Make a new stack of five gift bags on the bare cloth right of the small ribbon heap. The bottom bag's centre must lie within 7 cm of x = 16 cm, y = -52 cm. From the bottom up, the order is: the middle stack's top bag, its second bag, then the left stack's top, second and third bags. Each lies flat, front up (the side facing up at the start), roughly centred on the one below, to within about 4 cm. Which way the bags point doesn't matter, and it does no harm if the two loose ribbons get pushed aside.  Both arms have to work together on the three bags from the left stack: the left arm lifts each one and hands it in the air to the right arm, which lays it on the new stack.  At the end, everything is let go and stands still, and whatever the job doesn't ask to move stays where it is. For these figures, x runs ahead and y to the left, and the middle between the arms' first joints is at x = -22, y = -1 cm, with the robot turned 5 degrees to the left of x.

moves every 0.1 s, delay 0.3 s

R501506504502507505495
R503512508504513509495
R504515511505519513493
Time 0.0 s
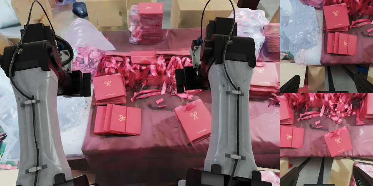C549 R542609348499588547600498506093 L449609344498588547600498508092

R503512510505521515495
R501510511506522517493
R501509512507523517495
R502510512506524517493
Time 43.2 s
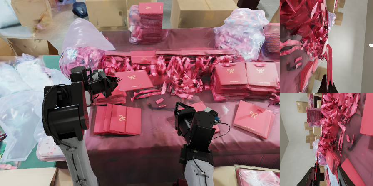C549 R535645356484527595514596475040 L483649397584513553502402520003

R500503509499508500500 L514495500500496500497
R504497512502507500500 L511497501500496500497
R502495514502504500500 L513498500500497500497
R500492512502503500500 L512498500
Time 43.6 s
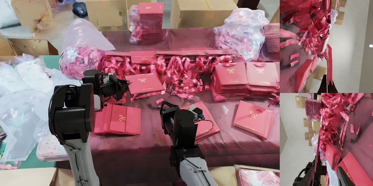C549 R524646358482528594516595475040 L493651394584514553501403524003

R499487512503502500500 L509498501500497500497
R499481512505501500500 L507499501499497500497
R499479513506501501500 L505499502500497500497
R498478513506500501500 L505499502
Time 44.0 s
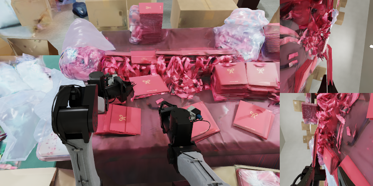C549 R524650360486531594516594471040 L498652393584514553501403524003

R498479513506500501500 L505500502
R498478513506500500500 L505502501499498500497
R498479511505500500500 L503502502
R498480509505500500500 L500501503
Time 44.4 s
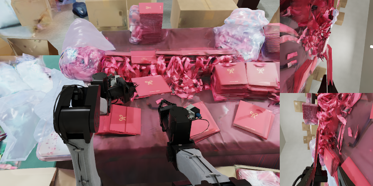C549 R524650362487530594516595472040 L501653393583514553501403524003

R499480507505500500500 L499500503
R499481507505500500500 L498500503
R499481507505500500500 L498500503
R499481507505500500500 L499500503
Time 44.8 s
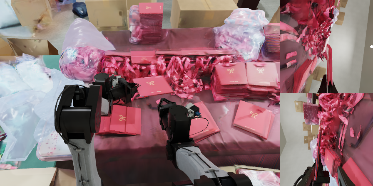C549 R523649363487529595516595473040 L502653392583514553501403525003

R499485505504500500500 L499500503
R500490503 L499500502
R500494501
R500496501
hold
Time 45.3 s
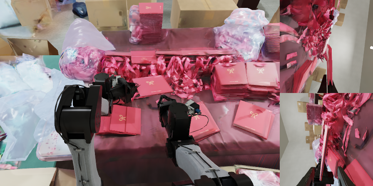C549 R523646365487526596515596476040 L502653393583515554501403525003

hold
hold
R500502506499500504500
R499504513498499509500
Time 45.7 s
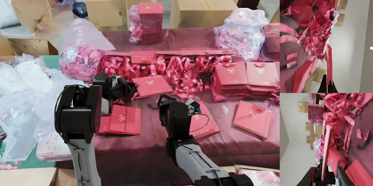C549 R523645365487525596515596477040 L502653393582515555500403525003

R497508518497499513500
R495513518495498515500
R494513517495498512493
R494511516497498508493
R495508514498499505500
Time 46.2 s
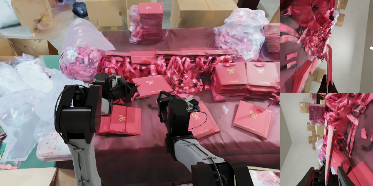C549 R522644370485524596510597477040 L502653393582515555500403525003

R496508508498499503500
R498508506498499502492
R498507507498499502492
R497508508498499502500
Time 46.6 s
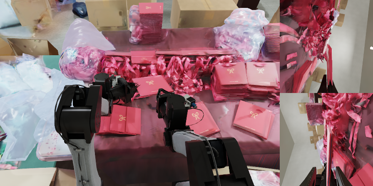C549 R521646375483524596503597476034 L502653393582515555500403525003

R497508508498499502500
R496509508498499502500
R496508506498499502500
R497507503498499502486
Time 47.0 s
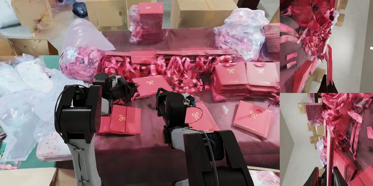C549 R521647378483524596503597476027 L502653393582515555500403525003

R498506501498499502486
R498505501498499502493
R498504500
R498504500
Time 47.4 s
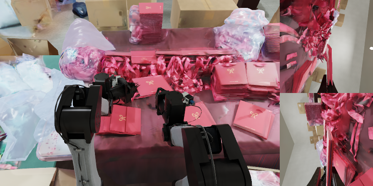C549 R521647379483525595503597475020 L502653393582515555500403525003

R498504500
R498503500499499501487
R499502500499499501487
hold
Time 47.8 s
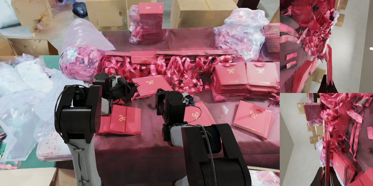C549 R521648379483525595502597475013 L502653393582515555500403526003

hold
hold
hold
hold
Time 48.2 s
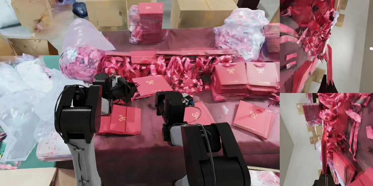C549 R521649379483526595500596474002 L502653393582515555500403526003

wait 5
L501500499500500500517
L501500499500500500517
L500500500499500500512
R503500501
R504500501500503500498
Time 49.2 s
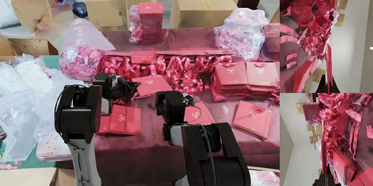C549 R520649379482526595501596474002 L502653393582515555501403525007

R504500501500503500498
R503500501 L486497495498498500513
R503500501 L473494488498498500513
R503500500 L463489481499498501506
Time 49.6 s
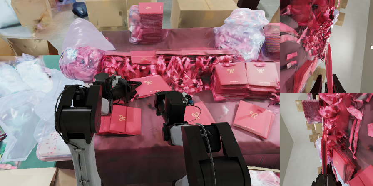C549 R519649379480526594502596474002 L502654393583515554501403525019

R502500500 L468486483
R515502493499504500498 L482483497504496504500
R527503486498507500498 L491485510503494507500
R537504479497509499498 L493483520503491509500
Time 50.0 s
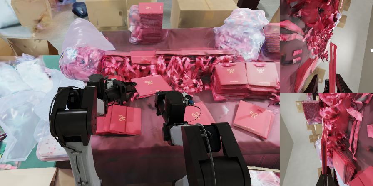C549 R520649379481526595502597474002 L495654390581518555501405530032

R531508479497507499498 L493477523507491509500
R531512478496507499498 L493482526506490510505
R533513477495507499498 L493493527501488511505
R536512475495508499498 L493501529498487512500
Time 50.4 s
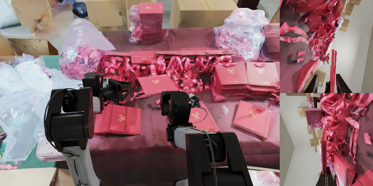C549 R528646377489526596500597474002 L492653392578524558504406534032

R537509477496508499498 L492501531499486513500
R536509478496507500498 L490502532499485514500
R534510479496507500498 L489505531498485513500
R531504482497506499498 L489508530497485513500
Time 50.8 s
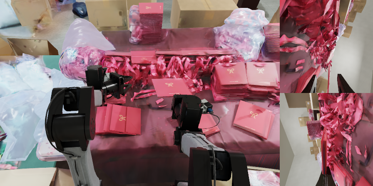C549 R541646372501528596497596472002 L491652398570532563510407537036

R531499485498505499498 L488509529497485512500
R533493488500505498498 L488508529497485512500
R523489493502503498498 L489507524498488510500
R524493495500503499498 L489513523498488510500
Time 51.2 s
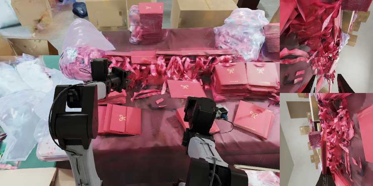C549 R554645367513530594493595471002 L491652406558543569516410542036

R529500493498504500498 L489520523497488510500
R537506491496506500498 L490526523496487511500
R538508491496506501498 L490531514497490508500
R538507492497506501498 L490533506499492506500
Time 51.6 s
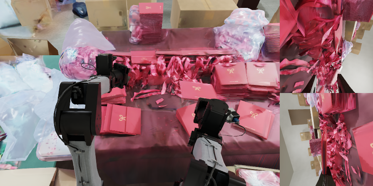C549 R565644364522531593491595471002 L489654413547549573519413546036

R537504493498505500498 L490533500500494504500
R537504494498505500498 L492532495497496503500
R538503496498505500498 L494530493495497502500
R538502497499505500498 L495521495496497502500
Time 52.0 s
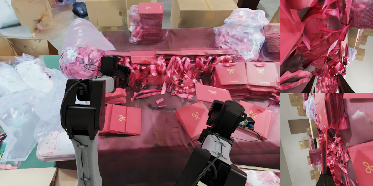C549 R578646361531534589487594468002 L489659417540552576522415548036

R539504497499505500498 L495516496497497502500
R540506496498506500498 L495516496497497502500
R541508496497506500498 L495516496497498501500
R527505497498504500498 L497513497498498501500
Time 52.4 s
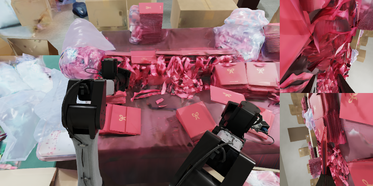C549 R593647359541537583482593467002 L488663416538553576522415548036

R527507496498504500498 L498509498
R532510495497505501498 L498505499
R539513494496507502498
R540513494496507502498
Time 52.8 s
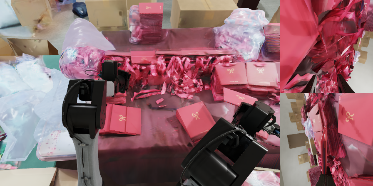C549 R605649358547540579479592467002 L487667416536554576522416550036

R537512493497507502498
R533511493497507501498
R527510493497506501498
R520508494497504501498
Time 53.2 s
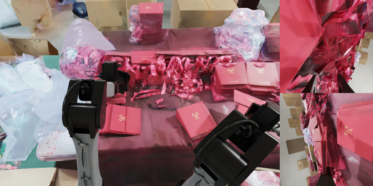C549 R617652357552542574475591466002 L486667415535555576522416550036

R515511495498503501498
R511514497
R509516498
R508514498
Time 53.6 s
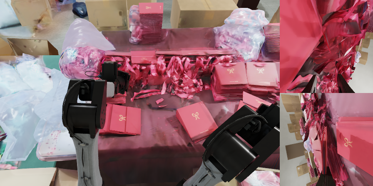C549 R625653356556544570472590466002 L486667415535555576522416550036

R508511498500502500498
R508509498
R508511498
R507510498
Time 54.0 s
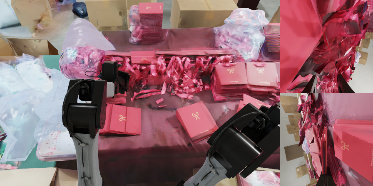C549 R627657357556545570471589466002 L486667415535555576522416550036

R506507497
R505504497
R504503497
R504503497
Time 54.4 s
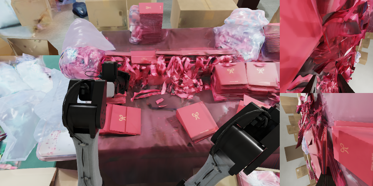C549 R628659357556545569471589466002 L486667415535555576522416550036

R504504497
R503504497
R501502498
hold
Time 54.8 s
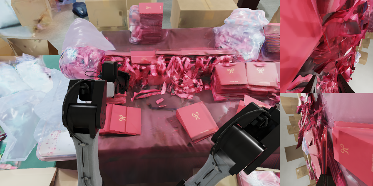C549 R629659357557545569471589466002 L486667415535555576522416550036

hold
hold
R493513499499499501514 L496500501500499500534
R485527497498499502505 L491500502500498500534
R477543495496499505500 L487500502500498500516
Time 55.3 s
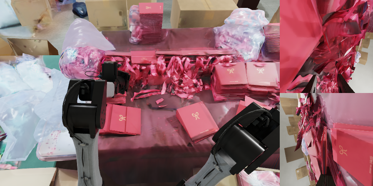C549 R629660356557545569470589466002 L486667415535555576522416550036

R476545493494499508500 L488500502
R480539491495499507505 L490500502
R484529492497498504505 L490500502
R484534491497498504509 L491500502
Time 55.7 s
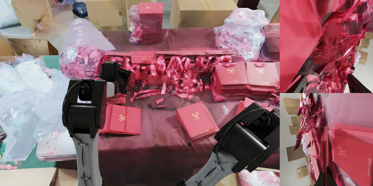C549 R629662356558542569473591468005 L486667415535555576522416550070

R483537492497498505507 L492500501
R483537494497498505508 L485499502500497500500
R485535494497498505505 L480500502500496500500
R482519490497498504505 L477499502500495500500
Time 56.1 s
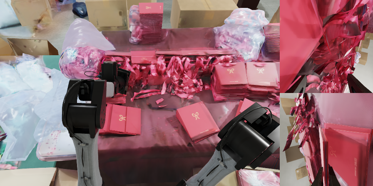C549 R627670354558544569471590467013 L486667416535555576521416550070

R478504486498498503500 L477500502500495500500
R475491481499498502506 L478499502500495500500
R475480479500498500505 L478498503500495500500
R478471483500498500506 L477496504500495500500
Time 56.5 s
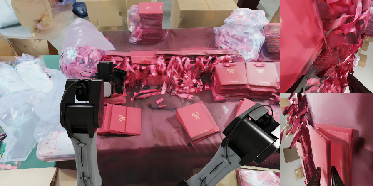C549 R625676353557546568470589465021 L480667416532555577519416551070

R480469486 L476494505501495500500
R488461492500498499506 L480470506503496500500
R496455495501499497505 L484447508505497501500
R499468499501499496500 L475444504509503500500
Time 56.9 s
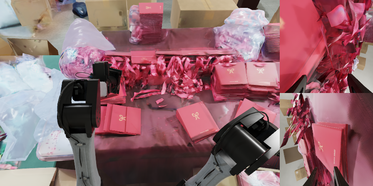C549 R620669347557547567468588466028 L475667417529555579517416552070

R501476502502498495500 L465443501514509499500
R498490501500498498500 L460448497517513499500
R497494500 L465458494515517498500
R497494501 L472464492514521498500
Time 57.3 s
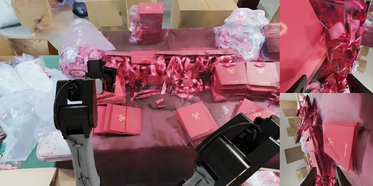C549 R620659346558546567469589466034 L467665416528556578515418554070

R497492501500498498500 L474470491513522497500
R498493501 L472472491514523497505
R498495501 L472478490513522497505
R499498501 L472480489514522498500
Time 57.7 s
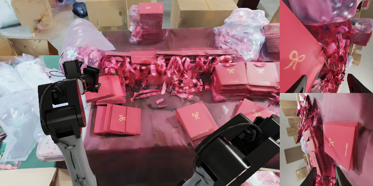C549 R620659346558546567468589466034 L453661414536550579516414548070

L471480491517522499500
L469481493520521501500
L470484494520519502500
L477496498521517504500
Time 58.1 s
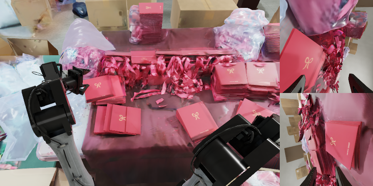C549 R619657346558545568470589466034 L440659410550543575517410540074

L484503502522514505500
L492502503518511504500
L501503502512508502500
L506498503509506502500
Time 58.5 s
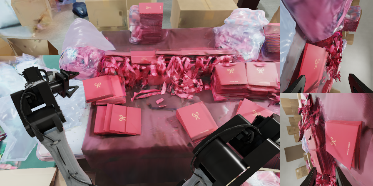C549 R619657346557545568470589466034 L426661407562533571521405525074

L508498502507505501500
L508502500504504500500
L510507499501504499500
L511508498500504498500
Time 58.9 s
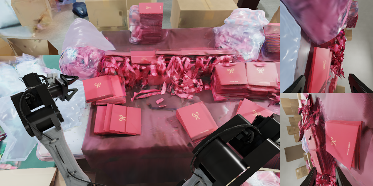C549 R619657346557545568470589466034 L425666408565528571525404515074

L511508499501503498500
L512507499500503498500
L513507499500503498500
L513506499499504498500
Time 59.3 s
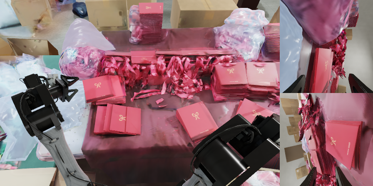C549 R619657346557545568470589466034 L425668408565528571525404514074

L512504499500503498500
L510501500500503498500
L509499500501503499500
L509498501501503498500
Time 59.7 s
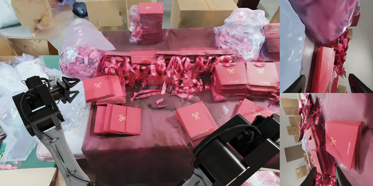C549 R619657346557545568471589466034 L426671407565528570525404515074

L509498501501503498500
L509498501500503498500
L508498500500503499500
L506498500
L502498501
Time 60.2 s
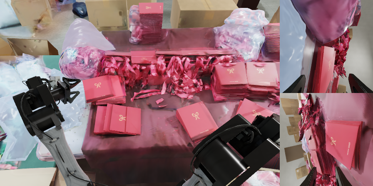C549 R619657346557545568471589466034 L426671407566528570525404515074

L500497501
L499497501
L499497502
L499497502
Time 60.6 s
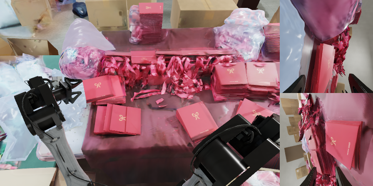C549 R619657346557545568471589466034 L428671407568527568524404515074

L498497502
L499498502
L499498501
hold
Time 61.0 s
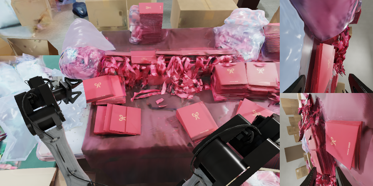C549 R619657346557545568471589466034 L428671407568527568524404515074

hold
R484500501501495500500
R469500503501491499500 L501499501
R455504504501487500500
R460513502499489502500
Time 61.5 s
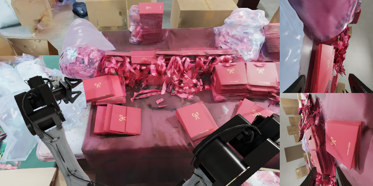C549 R619656346557545568471589466034 L428671407568527568524404514074

R457516504499487502500 L505499502500501500500
R453516503499486502500 L508499502
R445515504499483501500 L511499503500502500500
R457513503499487501500 L509500502
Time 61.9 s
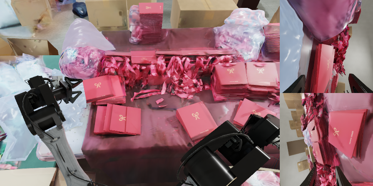C549 R611653346553541574475591467034 L429671407568527568524404514074

R457511504499486501500 L509501501499501499500
R453511504499485501500 L510501501499502499500
R450510504499484500500 L511501501
R449508504500483500505 L513501501499502499500
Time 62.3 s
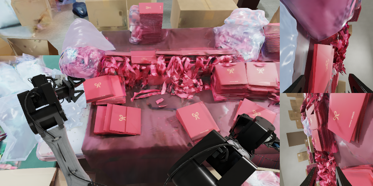C549 R599652348544539581481592466034 L432671408570527567525404512074

R448509503500482500505 L514501501499502499500
R449510503499483500500 L513501501499502499500
R449510503499483500500 L509497499500502500482
R448510503499483499500 L504492498502501502482
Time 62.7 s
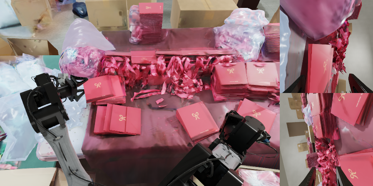C549 R586649350533536588488593466037 L435670410571527565526404511074

R451511502499484499500 L501489498503501503491
R451512502499484499500 L501487497504501503480
R451512502499484499500 L501485498505501504480
R456513501498486499500 L501483498505501504491
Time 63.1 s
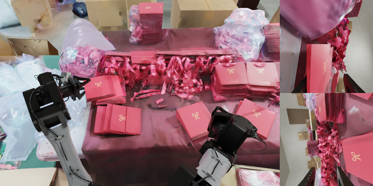C549 R572646352519532593497595468038 L438670410572527564526404510057

R457513500497487500500 L502482498506501504481
R456514501497487499500 L503481498506501504481
R458514501497488499500 L503480498506501504491
R459516501497491499500 L505479497505501504481
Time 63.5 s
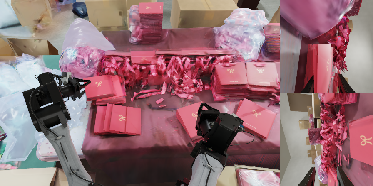C549 R558643354504528596505596472038 L438670410573527563528404508033

R460516501497493499500 L505478497506501504481
R464516502497496499500 L505477497506501504494
R467522503496500499500 L501489496502498505500
R467528504494503500500 L501489494500498503500
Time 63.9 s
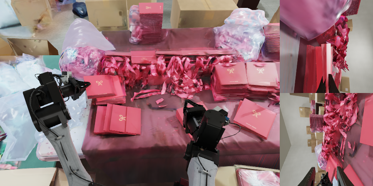C549 R544641356490525596512596476038 L438670410573526563530405506006

R470532503491506500500 L501486495499498503500
R484525512494508500500 L507473493498498501497
R497513522498509500500 L513460492498499499497
R503508522499507500500 L515455492498499498497
